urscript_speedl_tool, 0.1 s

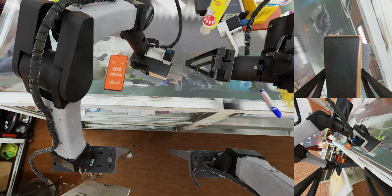R 126 356 200, -87 41 29, 49 82 32, 93. L 14 532 308, 35 93 -11, -39 3 -92, 79. Camera 556, 0 95 30, 100 0 0

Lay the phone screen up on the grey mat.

speedl(in_tool([0.000, 0.000, 0.000, 0.00, 0.00, 0.00]), a=5) # right
rq_move(1) # right
speedl(in_tool([0.028, 0.005, 0.016, -0.01, -0.03, 0.03]), a=5) # left
rq_move(77) # left
